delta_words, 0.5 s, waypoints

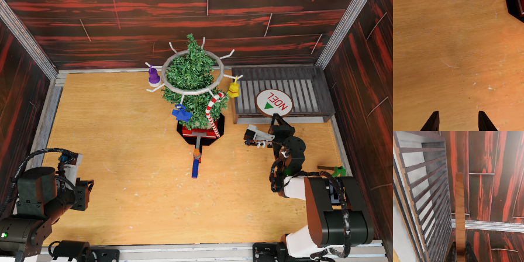R 253 770 442, 0 13 99, 1 -99 13, 8. L -324 716 209, 10 76 64, 99 0 -16, 36. Camera 924, -1 89 46, 100 2 0

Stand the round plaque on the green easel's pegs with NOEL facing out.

R right 15 up 34 near 90 tipnear 7 cw 24 tipleft 23 close 8 L right 0
